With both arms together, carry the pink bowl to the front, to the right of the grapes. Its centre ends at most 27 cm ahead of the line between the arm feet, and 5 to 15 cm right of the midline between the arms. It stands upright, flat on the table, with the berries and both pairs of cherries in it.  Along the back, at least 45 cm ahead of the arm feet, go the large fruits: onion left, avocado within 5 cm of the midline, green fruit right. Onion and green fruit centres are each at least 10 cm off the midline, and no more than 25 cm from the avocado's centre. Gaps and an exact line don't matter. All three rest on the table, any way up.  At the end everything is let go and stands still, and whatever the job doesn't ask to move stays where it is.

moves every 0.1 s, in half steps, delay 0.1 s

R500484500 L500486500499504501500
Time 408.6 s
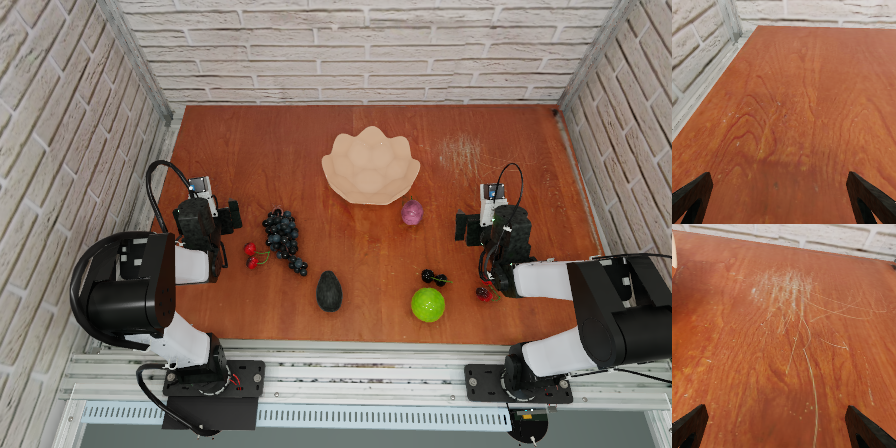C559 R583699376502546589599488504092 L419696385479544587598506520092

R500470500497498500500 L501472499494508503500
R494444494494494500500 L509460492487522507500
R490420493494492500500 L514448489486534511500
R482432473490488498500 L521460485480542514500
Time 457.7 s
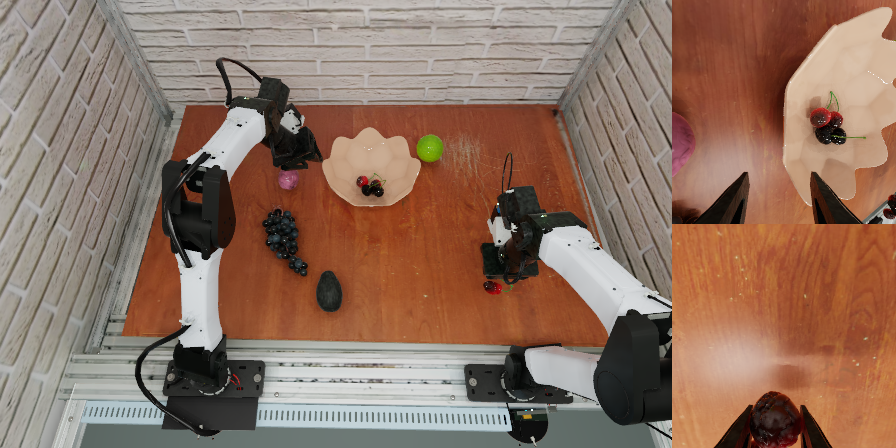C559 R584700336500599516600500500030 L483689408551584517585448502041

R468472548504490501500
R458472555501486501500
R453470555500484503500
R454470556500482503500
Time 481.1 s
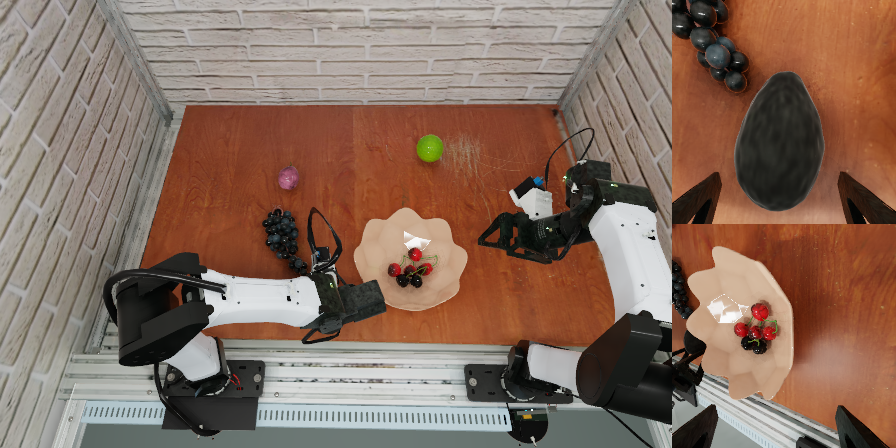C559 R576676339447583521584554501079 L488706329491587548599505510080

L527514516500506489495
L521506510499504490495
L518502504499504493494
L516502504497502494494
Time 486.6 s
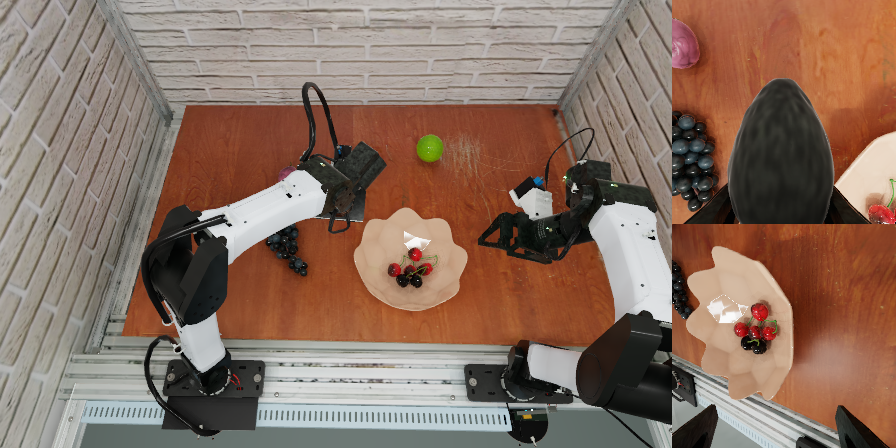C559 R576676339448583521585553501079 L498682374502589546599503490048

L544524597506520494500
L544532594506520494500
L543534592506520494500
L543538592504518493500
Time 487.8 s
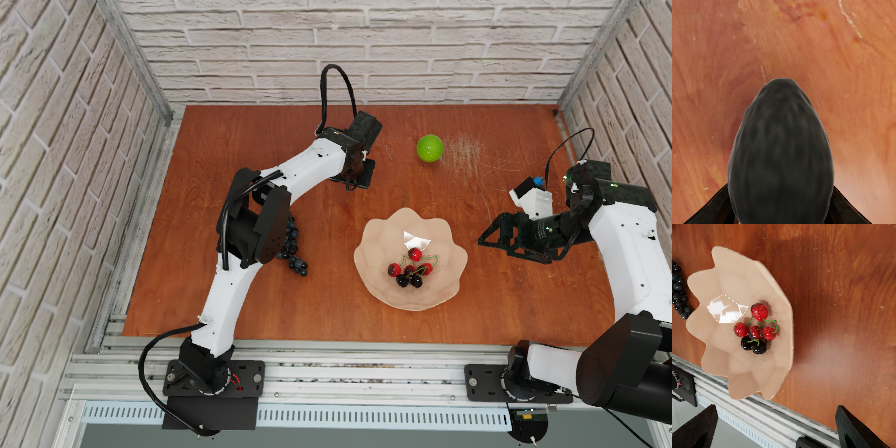C559 R576676339448583521585553501079 L507704409510590542596503472048

L525526529509504492500
L522512526509502492500
L520510523509502492500
L517512520507502493525
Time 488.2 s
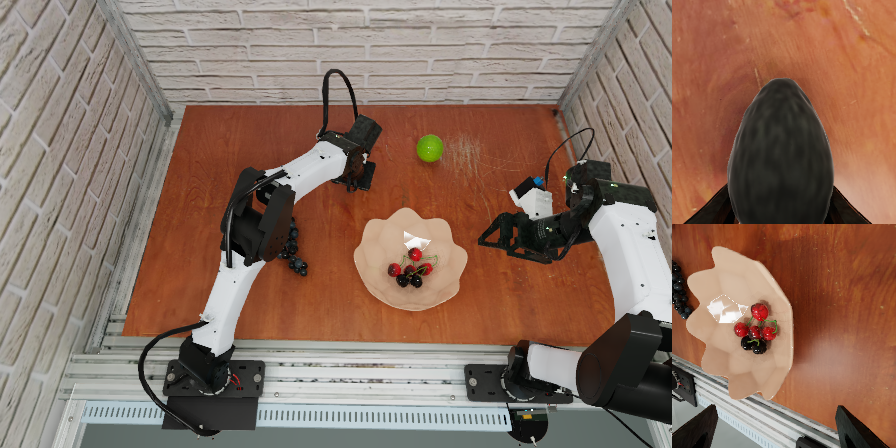C559 R576676339448583521585553501079 L508707411511590543596502470048

L515514519506502494525
L514514517504502496514
L514516514503502494500
L513512513
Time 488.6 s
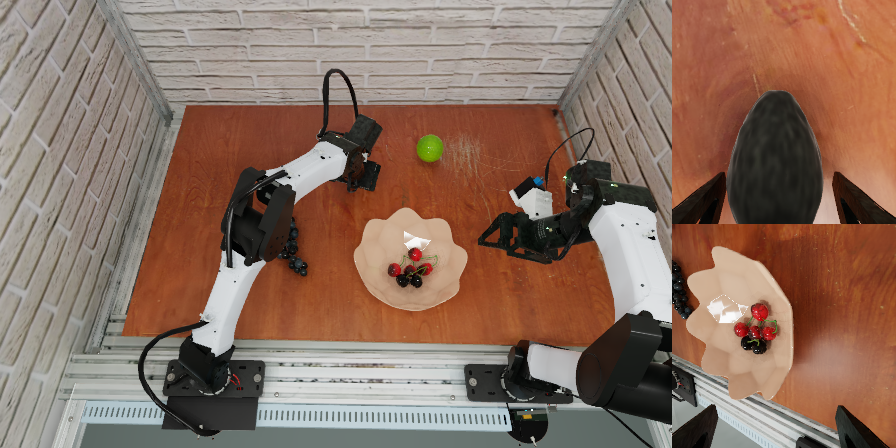C559 R576676339448583521585553501079 L509707411512589544595502470072

L508504511
L504482507
L503466503
L499444496
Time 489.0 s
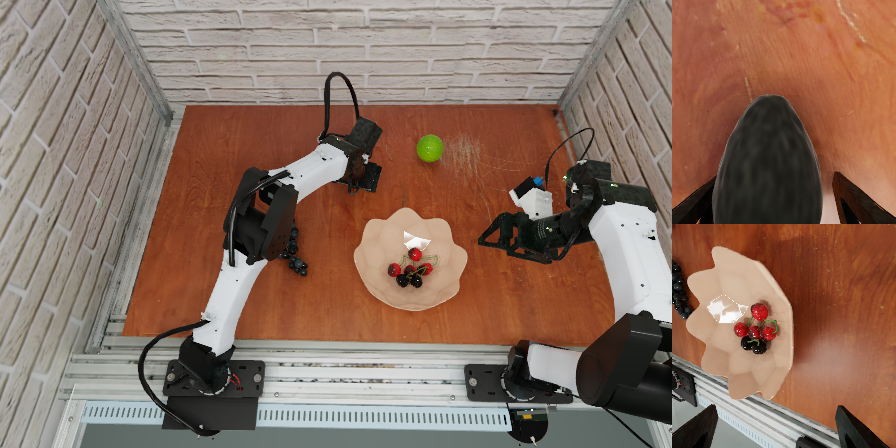C559 R576676339448583521585553501079 L510709412514589544595500470072

L496422487
L492404480
L492386474
L492368474
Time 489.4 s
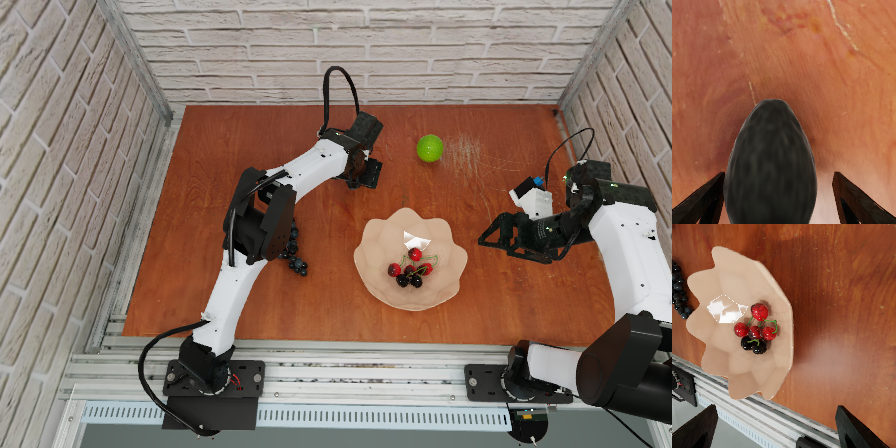C559 R576676339448583521585553501079 L510705412513589543595501470072

L492360472
L493374470
L490396467
L489428469
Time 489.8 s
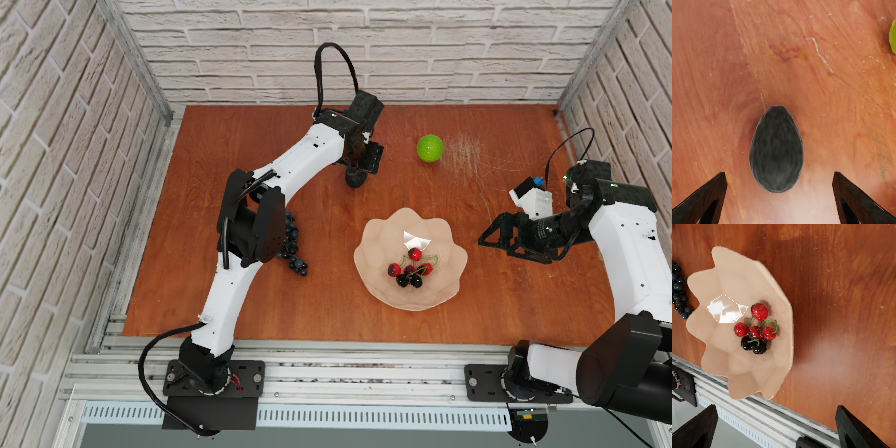C559 R576676339448583521585553501079 L509689412515588545595500470072

L489452472
L492460474
L495458480
L497456483
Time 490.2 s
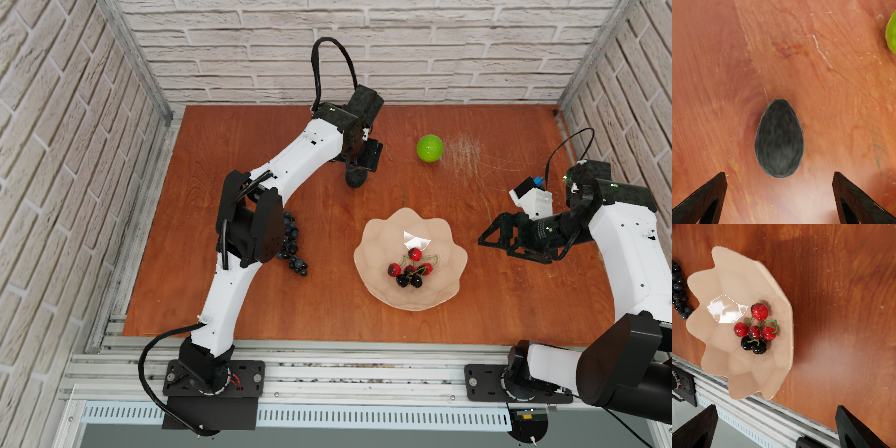C559 R576676339448583521585553501079 L508687411513589543595500470072

L497456486
L497458489
L500466492
L503484494
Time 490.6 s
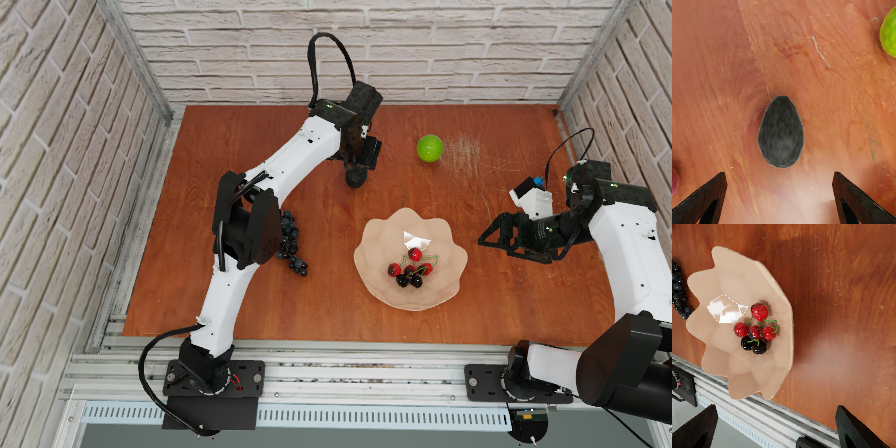C559 R576676339448583521585553501079 L507683409514589544595500470072

L503502497
L501512499
L500512500
L500510503
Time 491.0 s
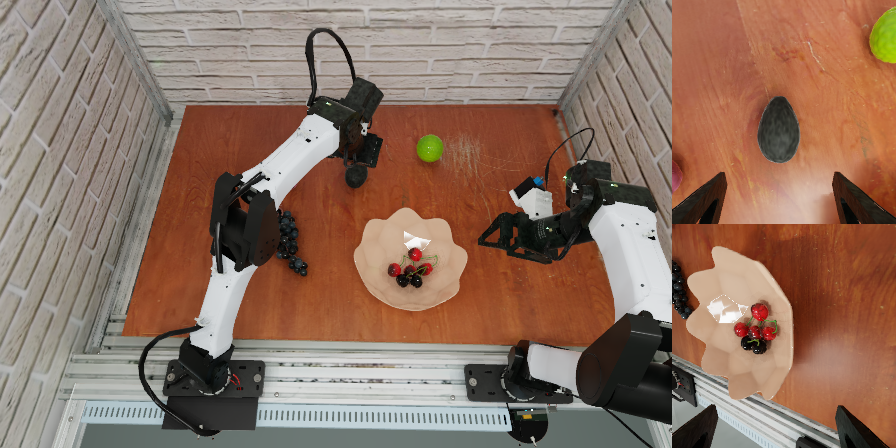C559 R576676339448583521585553501079 L508680408514588545595500470072

L500510503
L500510503
L500510503
L501510501
L501510501
L501510501
L501508501
L501508501
L500508500
L500510500
L499508499
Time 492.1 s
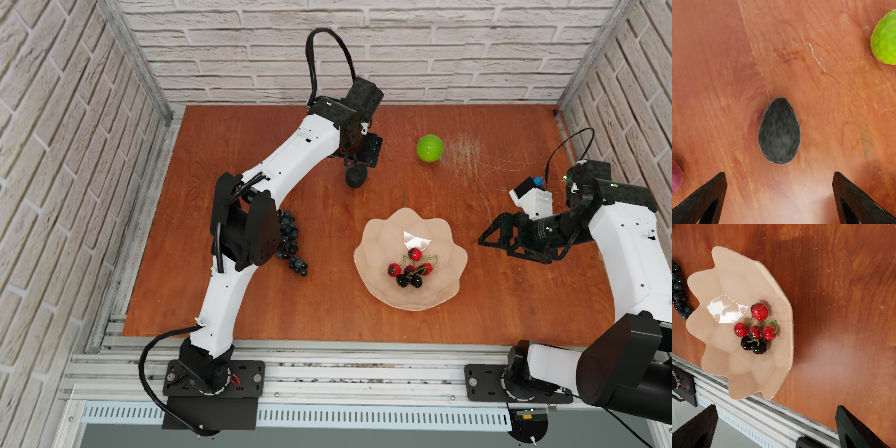C559 R576676339448583521585553501079 L508680409514588545595500470072

L500506500
L499504499
hold
hold
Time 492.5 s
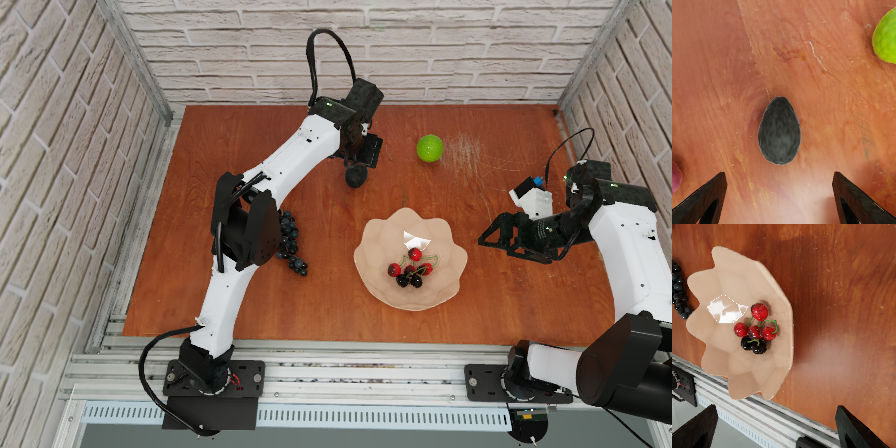C559 R576676339448583521585553501079 L508681409514588545595500470072

hold
hold
hold
hold
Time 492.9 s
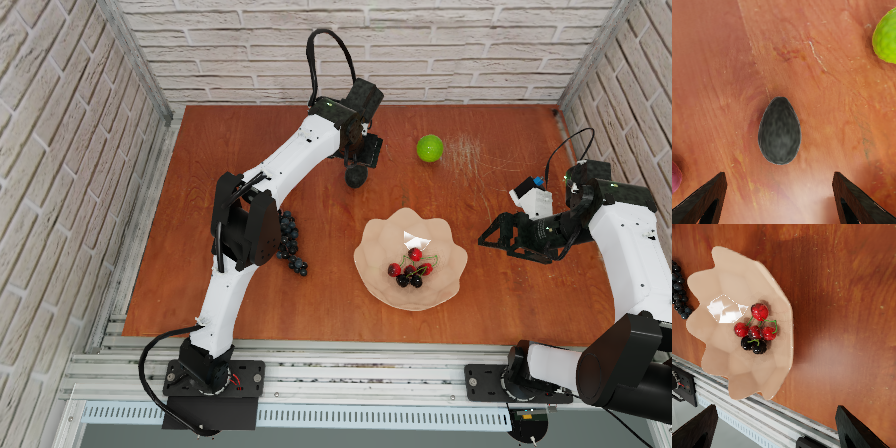C559 R576676339448583521585553501079 L508681409514588545595500470072

done
